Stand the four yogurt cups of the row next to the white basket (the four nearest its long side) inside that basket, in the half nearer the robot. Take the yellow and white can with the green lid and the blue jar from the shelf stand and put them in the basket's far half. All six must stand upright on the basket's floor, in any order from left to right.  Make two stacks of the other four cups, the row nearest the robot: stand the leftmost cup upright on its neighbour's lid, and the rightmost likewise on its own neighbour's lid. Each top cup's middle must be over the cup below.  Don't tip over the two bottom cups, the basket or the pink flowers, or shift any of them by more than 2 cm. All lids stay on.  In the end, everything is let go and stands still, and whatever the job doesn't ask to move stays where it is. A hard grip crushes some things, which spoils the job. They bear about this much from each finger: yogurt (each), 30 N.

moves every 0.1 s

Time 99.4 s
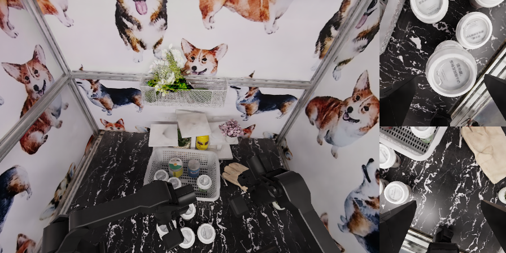C547 R556667313490597524591500542081 L482683298501600500548500412082

L499492499
L500497500
hold
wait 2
L497499503500499500500
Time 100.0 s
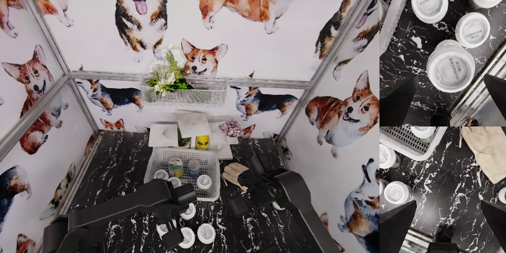C547 R556667313490597524591500542081 L482682298501600500548500412082

L489494510501495498500
L477488519502490496500
L465484524503485495500
L456482526504482495500
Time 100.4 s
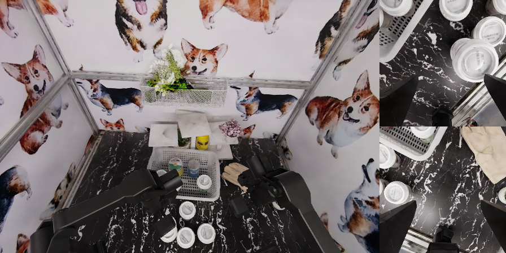C547 R556667313490597524591500542081 L472677306506600504561499421082

L450481523505480494500
L446482518506480495500
L447484511507480496500
L451486505507481496500
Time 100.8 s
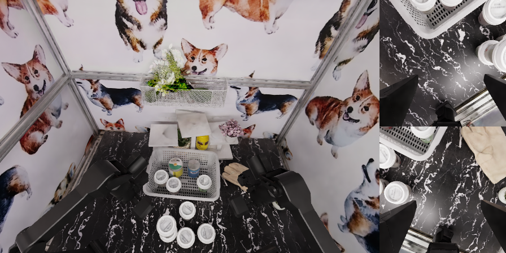C547 R556667313490597524591500542081 L452670313511598514581500441082

L459490500506483497500
L469493498504488498500
L482496498502493499500
L493498499501497499500
